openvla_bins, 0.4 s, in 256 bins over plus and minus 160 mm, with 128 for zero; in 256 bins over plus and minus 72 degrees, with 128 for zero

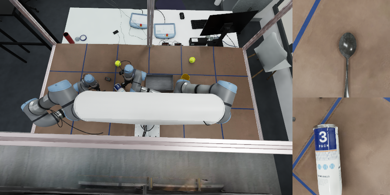R -190 -123 1512, -12 39 91, 79 -52 33, 88. L -516 -81 1599, 0 29 96, -43 -86 27, 34. Camera 1581, 0 -29 -96

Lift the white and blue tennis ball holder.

111 140 153 128 127 127 255 128 128 128 128 128 128 99
